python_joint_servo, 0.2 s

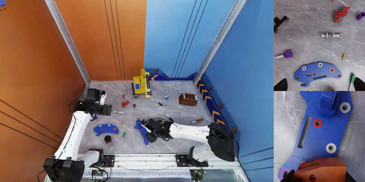R joints 61 85 46 -29 4 11, 164 -42 42, 25 26 -93, 74 -67 1, 65. L joints -5 67 70 -65 2 3, 267 278 217, 46 -7 -88, -14 -99 1, 95. Camera -128 55 874, 65 0 -76, 0 -100 0
right.servo_j([1.060, 1.492, 0.804, -0.513, 0.074, 0.197])
right.gripper.move(0.065)
left.servo_j([-0.080, 1.165, 1.214, -1.127, 0.043, 0.055])
left.gripper.move(0.095)

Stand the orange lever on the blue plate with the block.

right.servo_j([1.053, 1.499, 0.812, -0.518, 0.069, 0.189])
right.gripper.move(0.024)
